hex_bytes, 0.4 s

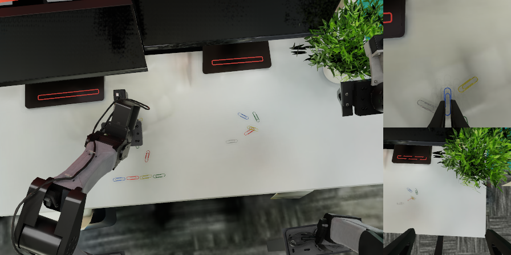R 357 799 327, -4 88 48, 99 -2 11, 92. L -181 1090 338, -4 88 47, 100 1 6, 8. Camera 1120, 0 95 30, 100 0 0

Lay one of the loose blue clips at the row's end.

800800800800800800000804805803800800800FFF
